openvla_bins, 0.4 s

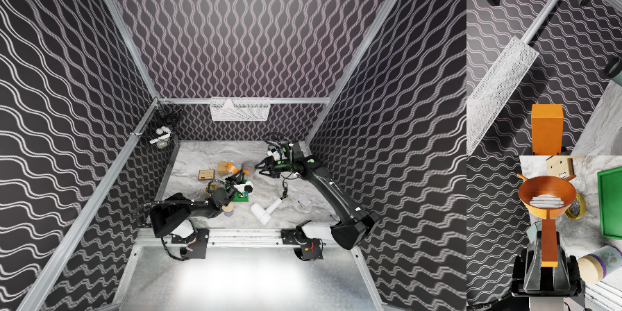R 131 71 693, -80 21 56, 55 64 54, 45. L 48 95 754, 54 -75 38, 53 65 54, 16. Camera 887, -1 -63 -78

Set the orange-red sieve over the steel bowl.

128 128 128 127 128 128 122 128 128 128 127 127 129 25
